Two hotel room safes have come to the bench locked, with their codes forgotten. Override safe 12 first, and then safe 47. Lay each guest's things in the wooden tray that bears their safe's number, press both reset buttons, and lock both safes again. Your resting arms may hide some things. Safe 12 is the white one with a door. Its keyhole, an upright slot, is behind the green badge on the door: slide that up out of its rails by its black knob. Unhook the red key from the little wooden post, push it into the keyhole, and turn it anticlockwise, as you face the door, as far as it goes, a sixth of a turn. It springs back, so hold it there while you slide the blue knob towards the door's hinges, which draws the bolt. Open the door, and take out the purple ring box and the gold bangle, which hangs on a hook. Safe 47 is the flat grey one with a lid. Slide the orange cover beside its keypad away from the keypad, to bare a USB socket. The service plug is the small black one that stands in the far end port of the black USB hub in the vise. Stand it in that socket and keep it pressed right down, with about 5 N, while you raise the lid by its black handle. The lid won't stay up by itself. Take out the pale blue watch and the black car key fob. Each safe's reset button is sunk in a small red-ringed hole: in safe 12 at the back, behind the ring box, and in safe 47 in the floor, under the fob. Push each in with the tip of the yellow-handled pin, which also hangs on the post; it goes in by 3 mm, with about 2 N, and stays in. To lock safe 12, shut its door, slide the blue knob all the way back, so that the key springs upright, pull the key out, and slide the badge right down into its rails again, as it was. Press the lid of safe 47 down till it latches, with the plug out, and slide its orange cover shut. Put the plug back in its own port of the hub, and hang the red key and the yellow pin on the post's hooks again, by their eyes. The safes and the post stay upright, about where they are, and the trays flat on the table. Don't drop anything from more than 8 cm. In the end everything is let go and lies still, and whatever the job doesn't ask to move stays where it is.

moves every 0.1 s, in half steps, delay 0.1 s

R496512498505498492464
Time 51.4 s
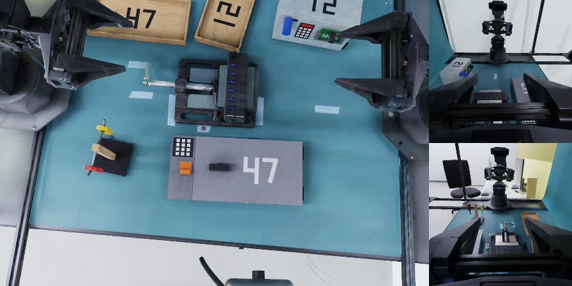C578 R550622311400500508508496600070 L467622315600503492492498400070

R494524497509498485464
R488542495514496475478
R483554491519494466500
R481556490523490464500
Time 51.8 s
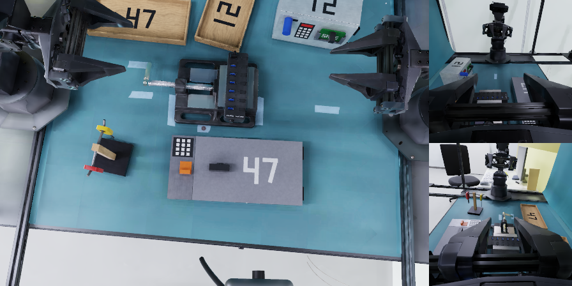C578 R549629311401512507506489599035 L467622315600503492492497400070

R483552489523490464500
R487554489525488464500
R489550491525488464500
R493550493523488464500
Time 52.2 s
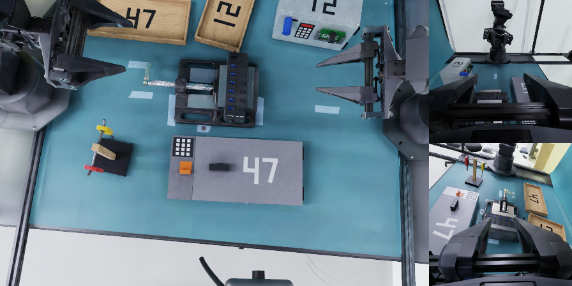C578 R547641310407535506496474596035 L467622315600503492492497400070

R496550496523490464500
R498546498523488466500
R500544500525488466500
R502540502523488468500
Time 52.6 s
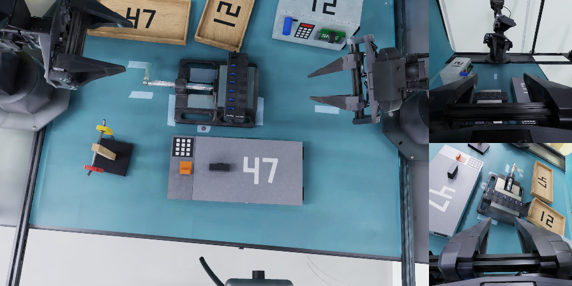C578 R548652310417556507482462591035 L467622315600503492492497400070

R504540502525488468500
R507538507525488466500
R509534507525488466500
R509530511525490468500
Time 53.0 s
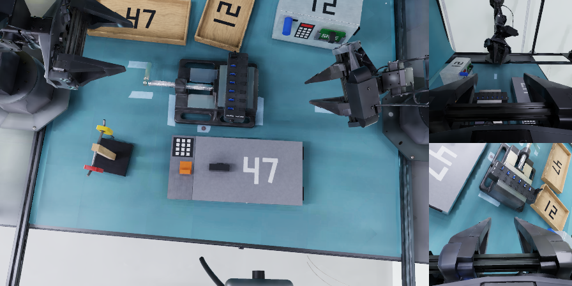C578 R550662311432572512466454582035 L467622315600503492492497400070

R511528513527488468500
R513526515527488468500
R513522517527488468500
R511518517527486468500
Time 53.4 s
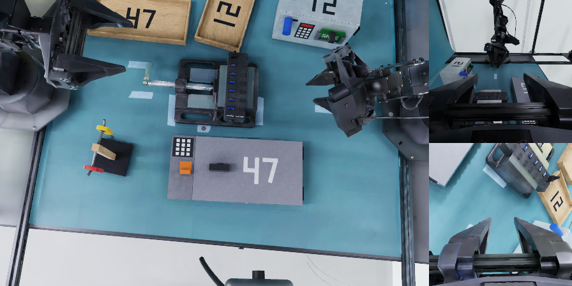C578 R554669314449583521450452572035 L467622315600503492492497400070

R514516519527486468500
R514512521526488470500
R514510523527488468500
R514506525527488468500
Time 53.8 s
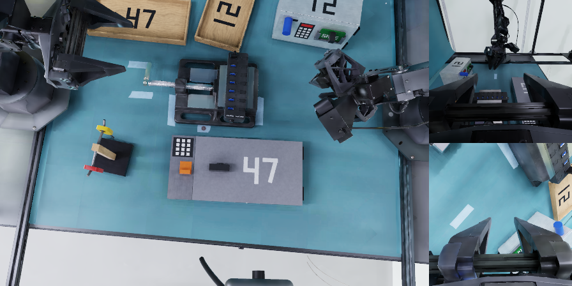C578 R558674318467589532435454560035 L467622315600503492492497400070

R512502523529486467500
R512500525529488467500
R510496525530488469500
R510492525530488469500
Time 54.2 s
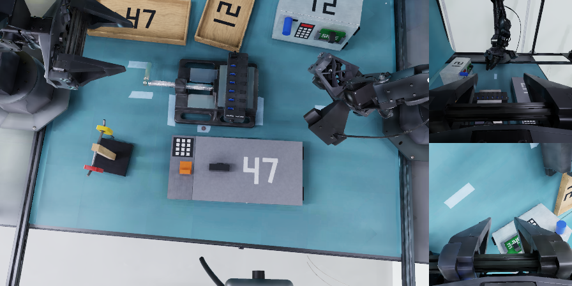C578 R561676323484588545421461548035 L467622315600503492492497400070

R510488525530486469500
R508484525529488467500
R506480526531488467500
R502476526532488469500
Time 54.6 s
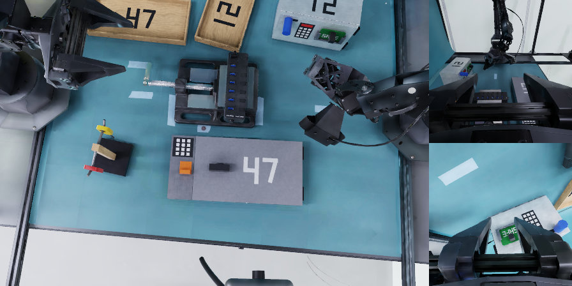C578 R564676328499581559411473536035 L467622315600503492492497400070

R502474524532488469500
R500470522532488469500
R498468520534488469500
R497468518532490471500
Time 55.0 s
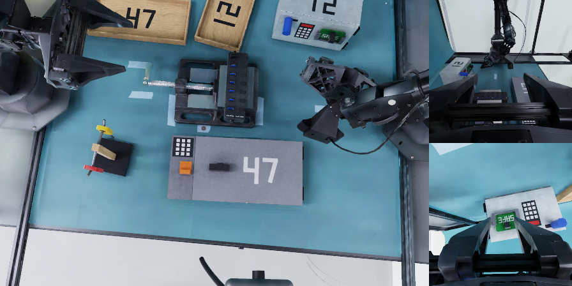C578 R566673332511568572404487526035 L467622315600503492492497400070

R495468516530490473500
R495470510523492482500
R495474508519494486500
R494482504512494495500
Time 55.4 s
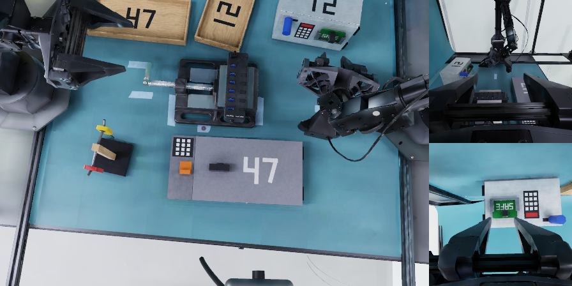C578 R566670335517554582402499521035 L467622315600503492492497400070

R494486500506496500500
R494488498
R496488498
R496488498
R496488498
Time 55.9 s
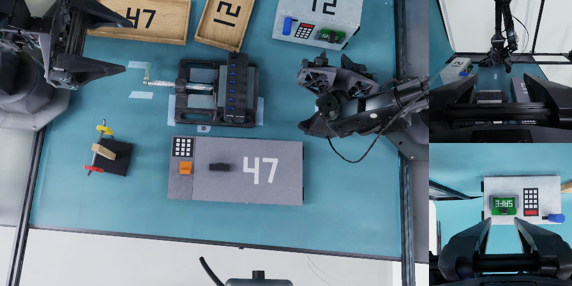C578 R566669335518552584402501520035 L467622315600503492492497400070

R496490498
R496492500
R498494500
hold
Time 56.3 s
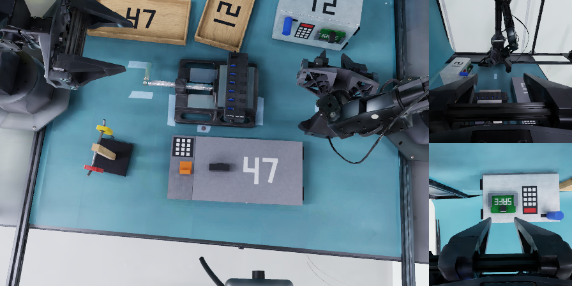C578 R565668335517551584402500519035 L467622315600503492492497400070

hold
hold
hold
R503506516502500498494
R505512532502500498494
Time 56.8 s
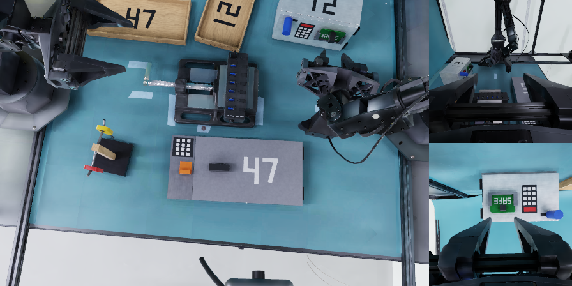C578 R565668335516551585402500519034 L467622315600503492492497400070

R510520543
R516524549502502496500
R518524543
R514518529
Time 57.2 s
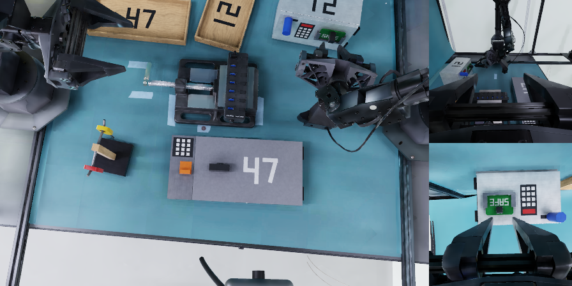C578 R565670341515550585402499517030 L467622315600503492492497400070

R514518525
R514516523502502498500
R516518523
R516516519
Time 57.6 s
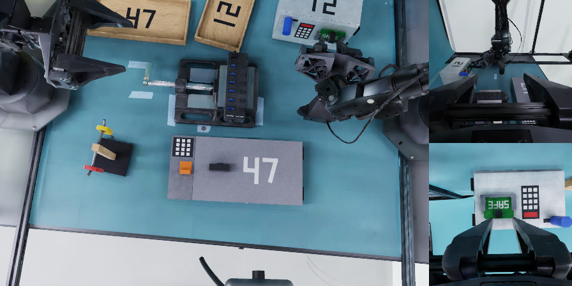C578 R565671345514550586401499517030 L467622315600503492492497400070

R513516517
R516516519502504496500
R516516521
R515514517
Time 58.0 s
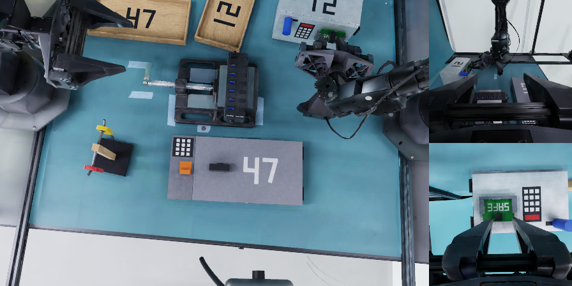C578 R566673347514549586401499517030 L467622315600503492492497400070

R515512511
R515512507
R514510505
R514510505
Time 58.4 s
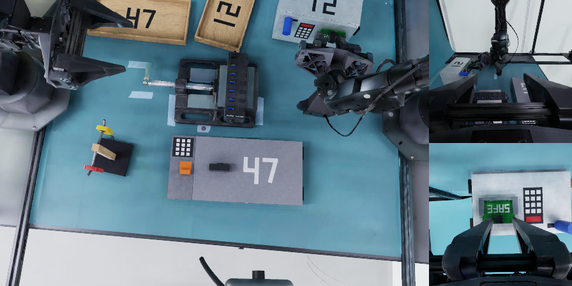C578 R566673348515549586402499517030 L467622315600503492492497400070

R512510505
R510506505
R506504502
hold
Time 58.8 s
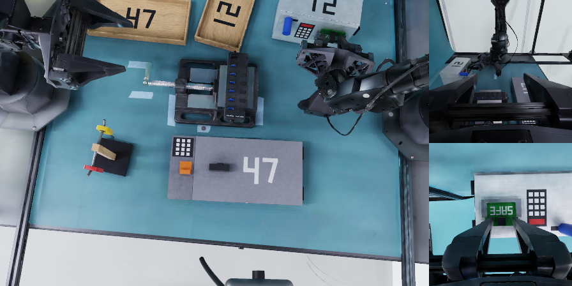C578 R567674349516549586402500519030 L467622315600503492492497400070

hold
hold
hold
R498500500500500500471
R500500500500500500471
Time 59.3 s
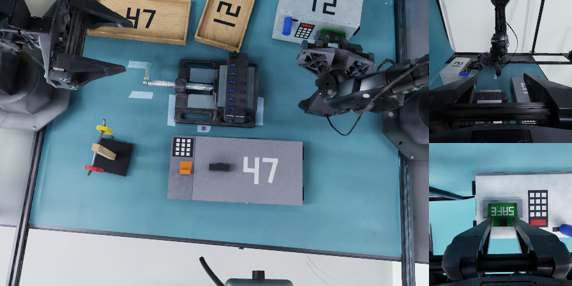C578 R568674349516549586402500519023 L467622315600503492492497400070

R500500500500500500486
R500500500500500500490
R500500500500500500490
R500500500500500500490
R500488500
R500478500
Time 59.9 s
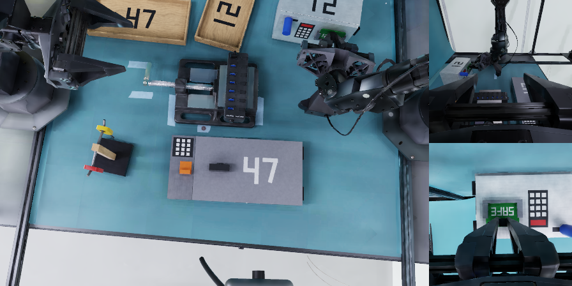C578 R568674349517549586402500519012 L467622315600503492492497400070

R498468498
R498462498
R498462498
R498466498
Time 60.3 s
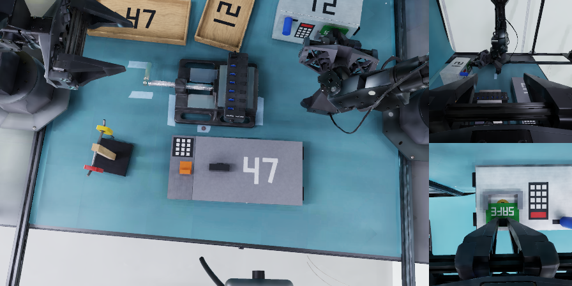C578 R568670349517549586402501518011 L467622315600503492492497400070

R495452492
R491434487
R493434493491510515490
R494442498484518525490
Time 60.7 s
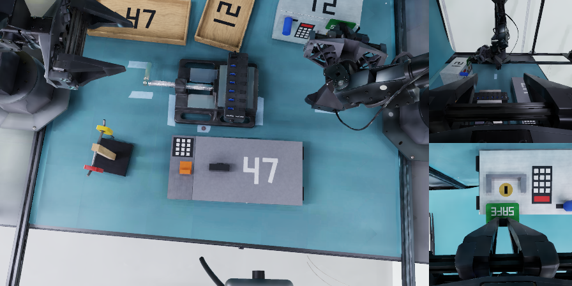C578 R569663348518549585402502520011 L467622315600503492492497400070

R497458508479522532490
R499470516477526534490
R497480518477526536490
R497484518477526536490
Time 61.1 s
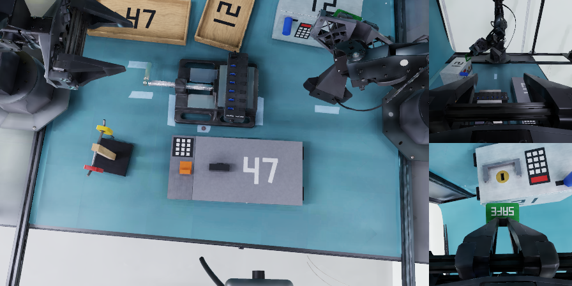C578 R570657349520563575407489534011 L467622315600503492492497400070

R495486518477524536490
R493486519477524536490
R493486519477524536490
R494484521477524536490
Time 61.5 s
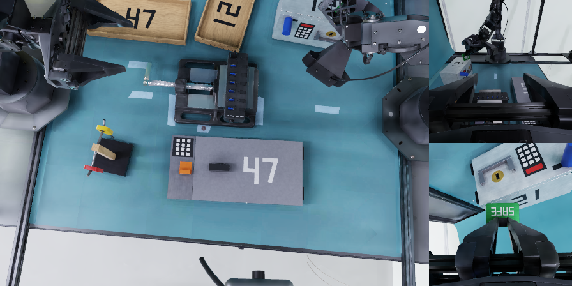C578 R571656352519576562417479551011 L467622315600503492492497400070

R493484519477524536490
R492482521479526536490
R492482519479526538490
R490482519479526538490
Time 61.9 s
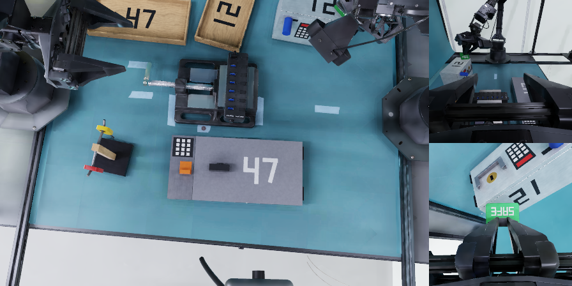C578 R572656355513587548431473567011 L467622315600503492492497400070

R490482521479526538490
R490480521479526538490
R490480521479526538490
R490482521481524538490
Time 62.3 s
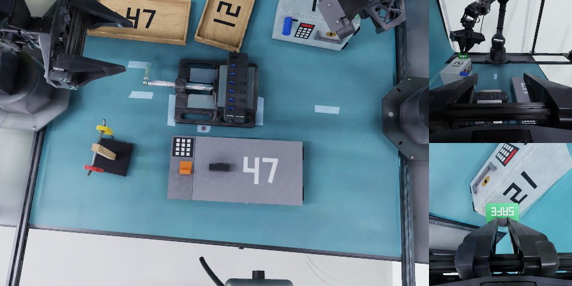C578 R574656358502594533448473581011 L467622315600503492492497400070

R488482521481524538490
R488480521481526540490
R488482521481528540490
R488484521481528538490
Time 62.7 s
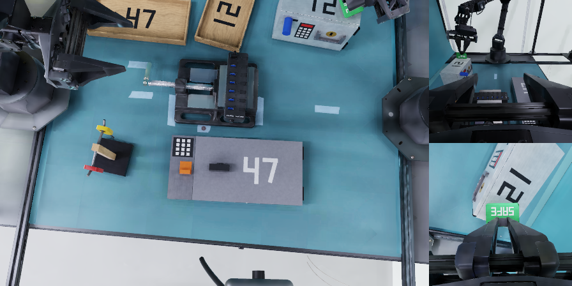C578 R574656361489597520467477592011 L467622315600503492492497400070

R486488519481526538490
R485490517481526538490
R487498511481526536490
R489508507481524532490
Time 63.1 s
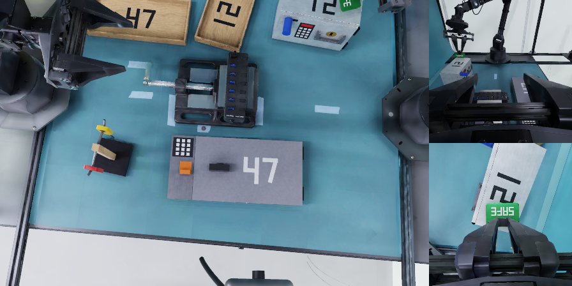C578 R574655363471595511486484598011 L467622315600503492492497400070

R488506505486518525490
R488506503486518523490
R488508503486518523490
R490506505490514519490
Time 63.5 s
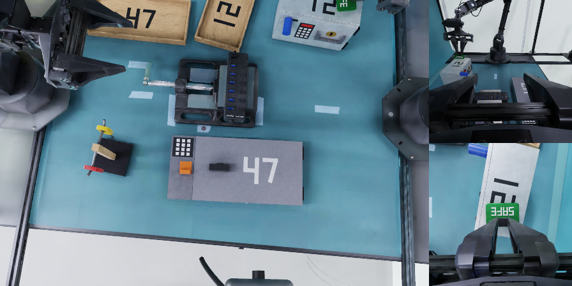C578 R573658363459591506499493600011 L467622315600503492492497400070

R492504505491512517490
R492502503493510515490
R492498505497508510490
R493496507498504506490
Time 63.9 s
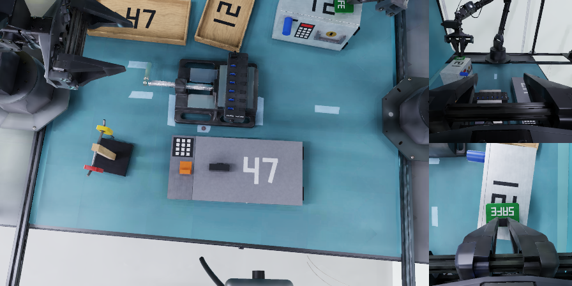C578 R573659363453588503506499600011 L467622315600503492492497400070

R492496505
R493494507
R493494507
R495494506
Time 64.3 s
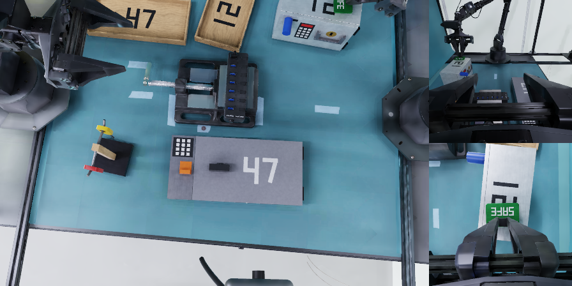C578 R573660363452588503507501600011 L467622315600503492492497400070

R497494506
R497494506
R497494506
R498496502
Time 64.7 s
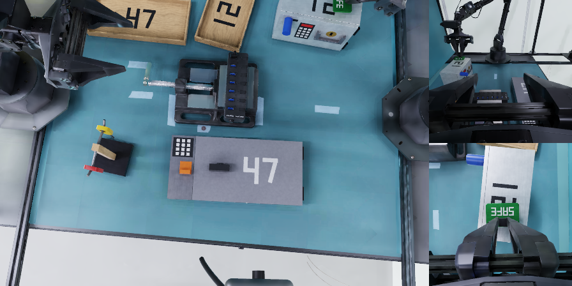C578 R573659363451587503507500600011 L467622315600503492492497400070

hold
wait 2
R500508502
R500512506502502502490
R502518506
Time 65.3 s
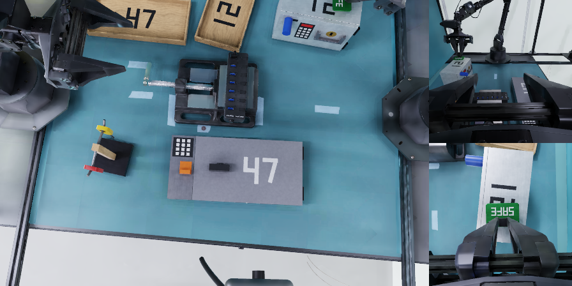C578 R572659364451587504507499600011 L467622315600503492492497400070

R504520500
R503524494
R503526494
R503526492
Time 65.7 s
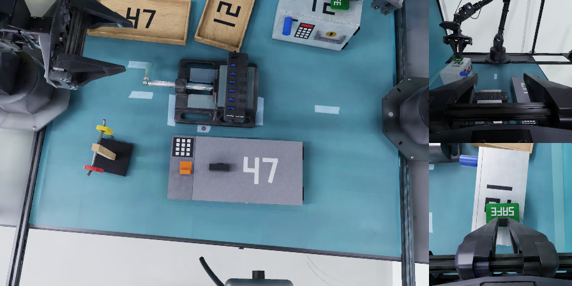C578 R572661366450586506508498600011 L467622315600503492492497400070

R505520490
R503514490
R505512492
R505512492
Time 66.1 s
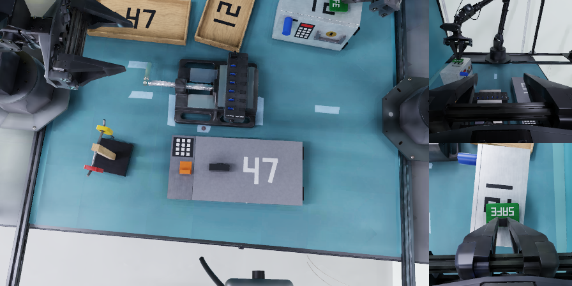C578 R572662366450586506508498600011 L467622315600503492492497400070

R503512490
R503510492
R503506494
R502504496
hold
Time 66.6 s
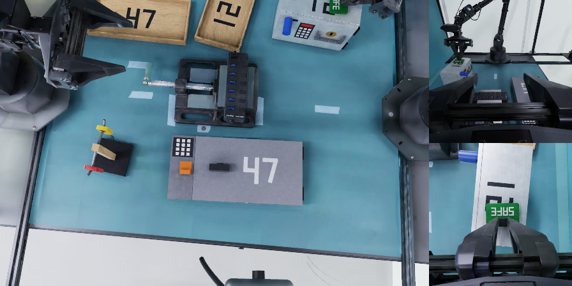C578 R572664365450587505508499600011 L467622315600503492492497400070

hold
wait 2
R500500500500500500518
R500500500498500500518
R500500500498500500513
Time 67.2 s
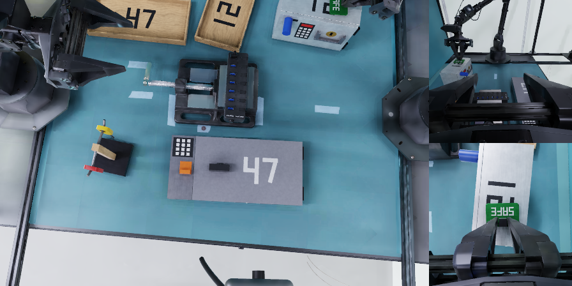C578 R572664365450587505508499600020 L467622315600503492492497400070

hold
hold
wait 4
R498474502
R498452502
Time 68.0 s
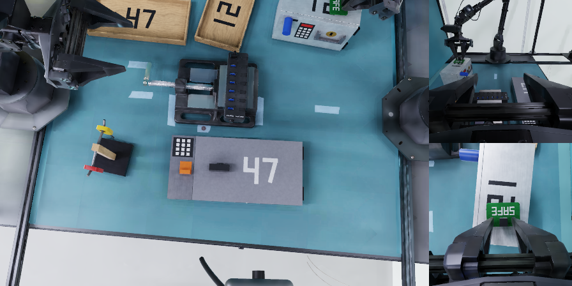C578 R573664364450587503508501600028 L467622315600503492492497400070

R480446482502502502500
R465450461504502504500
R460464457504498506500
R454476450504496506500
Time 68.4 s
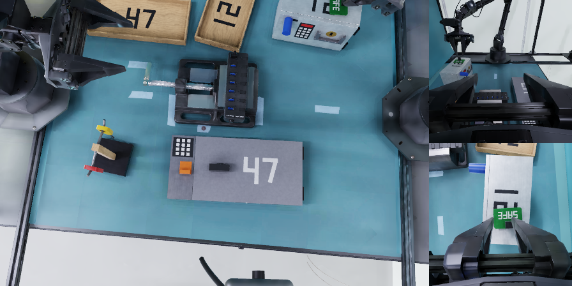C578 R569656361449586504511501599028 L467622315600503492492497400070

R451488444504500506500
R444492432503500508500
R460496449502498506500
R462498451
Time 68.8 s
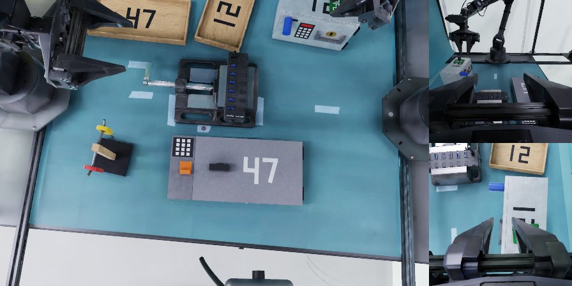C578 R560653352445583506511500599028 L467622315600503492492497400070

R458500447502500504500
R446498432502498506500
R462500451502496504500
R462502455502498504500
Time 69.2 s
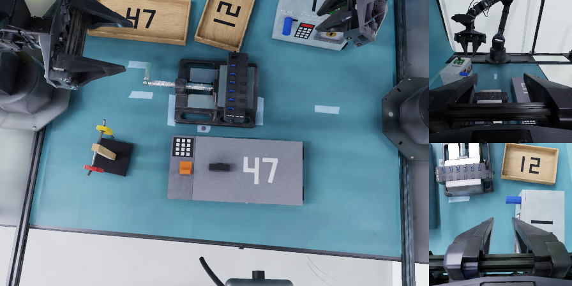C578 R552652343443582507512501599028 L467622315600503492492497400070

R454504454502500504500
R441506441502498506500
R458506455502496504500
R457506459
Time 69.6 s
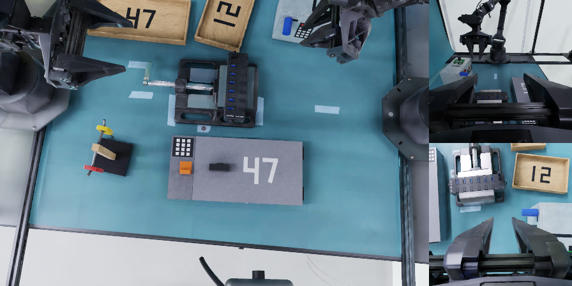C578 R544652335440580507513501599028 L467622315600503492492497400070

R449506460502500504500
R433502445504496506500
R450498458504494506500
R451498462504496506500
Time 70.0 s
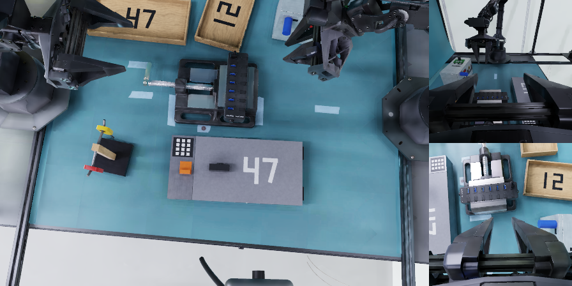C578 R536654328440579506513502599028 L467622315600503492492497400070

R442498459503498508500
R431498445503496508500
R450496458504494506500
R451494460505496508500
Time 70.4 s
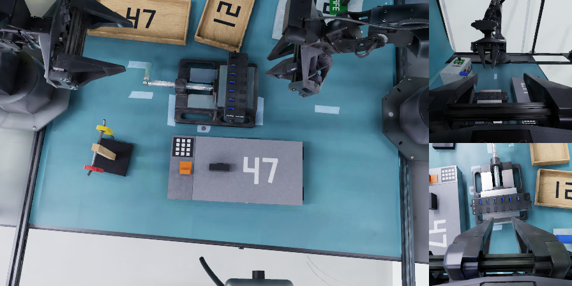C578 R527655321438578506514503599028 L467622315600503492492497400070

R440494457505498508500
R429494444505496510500
R448492454505492508500
R450492458505494508500
